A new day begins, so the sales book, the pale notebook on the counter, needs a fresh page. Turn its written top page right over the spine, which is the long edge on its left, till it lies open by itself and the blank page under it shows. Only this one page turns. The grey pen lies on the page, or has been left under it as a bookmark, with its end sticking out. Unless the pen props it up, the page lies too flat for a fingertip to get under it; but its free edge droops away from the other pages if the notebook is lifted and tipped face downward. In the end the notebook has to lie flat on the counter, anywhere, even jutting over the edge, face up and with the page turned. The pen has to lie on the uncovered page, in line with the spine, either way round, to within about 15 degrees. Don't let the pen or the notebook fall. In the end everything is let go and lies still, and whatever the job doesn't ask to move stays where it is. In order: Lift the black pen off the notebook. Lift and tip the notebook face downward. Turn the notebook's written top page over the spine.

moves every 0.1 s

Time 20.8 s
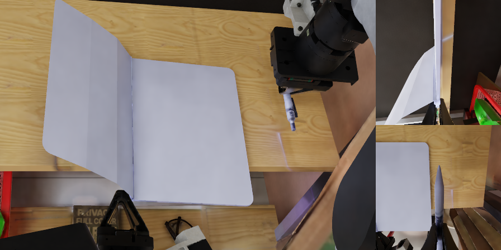C555 R563640365498598519600501506009 L513667336495508600499600492006

R487508501 L499501499500500501517
R474515502 L499501499500500501517
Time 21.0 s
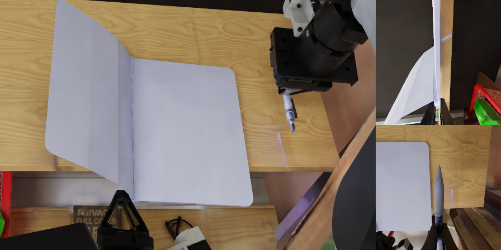C555 R562641365498598518600501505009 L513668336494508600498600492015

R466520503500499500500 L499500500500500500513
R458520507 L500497500
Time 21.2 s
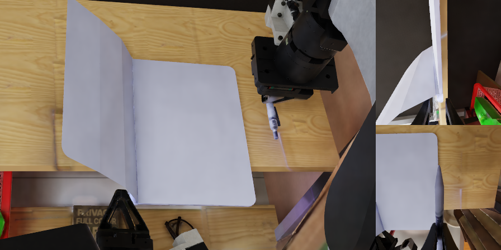C555 R558644364498599516600501506009 L512668336494509599496600491022

R458519510503499500500 L500497500
R463520510503500500500 L501498500501500497500
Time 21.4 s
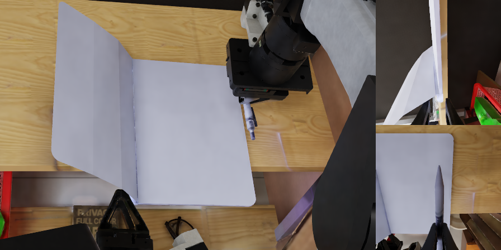C555 R551646364498599517600501509009 L512668336494509599496600491022

R466525509
R468530509502501499500 L500498500
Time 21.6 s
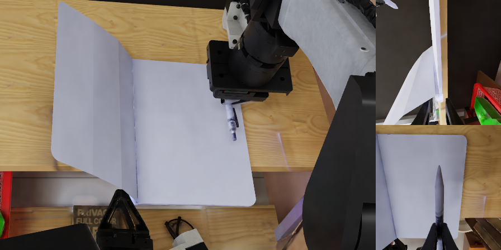C555 R544649365497598518600501510009 L512668336494509599496600491022

R478527508
R484531507 L500498493
